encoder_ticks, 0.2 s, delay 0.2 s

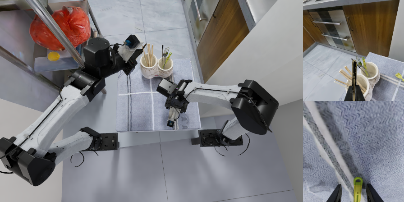R joints 54 99 54 -46 0 -105, 159 -90 13, -1 -2 -100, 36 93 -3, 36. L joints -30 67 55 -9 18 22, 313 73 293, 62 -70 -35, -78 -57 -25, 5. Camera -43 43 804, 30 -2 -96, -4 -100 1
2660,3177,2660,1524,2051,850,36,1712,2808,2672,1944,2251,2294,5

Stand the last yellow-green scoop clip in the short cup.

2660,3188,2651,1554,2052,864,0,1712,2808,2672,1944,2251,2294,0
